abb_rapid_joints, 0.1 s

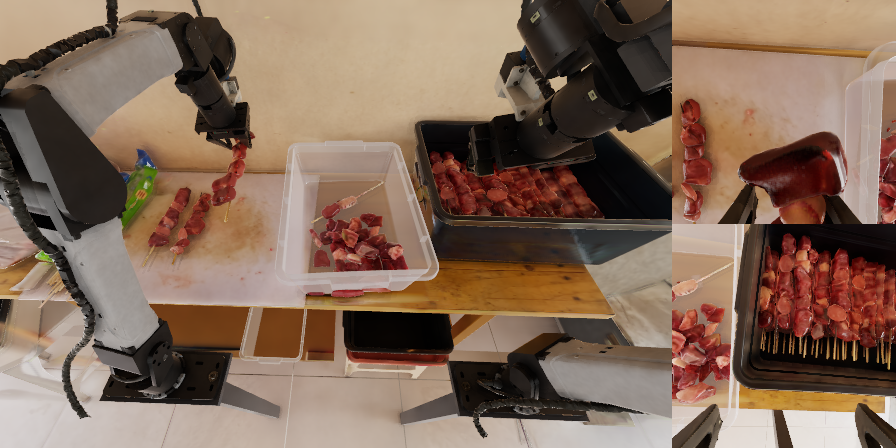R joints 27 71 91 -81 18 15, 253 -241 311, 54 -7 -84, 9 -99 14, 88. L joints -11 112 114 -73 -2 -14, 435 237 210, 32 -2 -95, 6 -100 4, 42. Camera -75 -7 562, 62 3 -78, 4 -100 -1
T_ROB_R: MoveAbsJ [26.6,71.0,90.6,-80.9,17.8,14.8], vmax, fine, tool0;
T_ROB_R: g_MoveTo 88.4;
T_ROB_L: MoveAbsJ [-10.6,112.3,113.5,-72.7,-2.0,-13.7], vmax, fine, tool0;
T_ROB_L: g_MoveTo 42.3;

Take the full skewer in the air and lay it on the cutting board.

T_ROB_R: MoveAbsJ [7.8,72.2,90.5,-79.3,3.2,3.3], vmax, fine, tool0;
T_ROB_R: g_MoveTo 92.2;
T_ROB_L: MoveAbsJ [-2.5,112.8,102.0,-61.0,-0.7,-0.2], vmax, fine, tool0;
T_ROB_L: g_MoveTo 0.0;
